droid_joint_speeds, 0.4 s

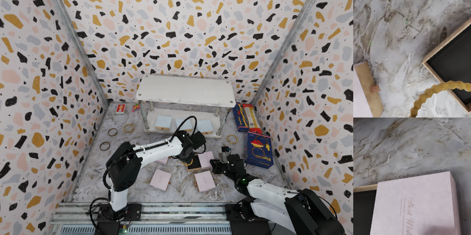R joints 24 63 6 21 -8 29, 245 -166 50, 67 46 -58, 19 -87 -46, 2. L joints -56 108 84 -57 -15 -22, 254 6 103, 30 1 -95, -52 -84 -17, 7. Camera -117 52 870, 64 -2 -77, -1 -100 2

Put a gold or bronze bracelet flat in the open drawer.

[0.00, -0.01, -0.01, 0.01, 0.00, 0.00, 0.97, -0.07, 0.14, 0.13, 0.01, -0.02, -0.04, 1.00]
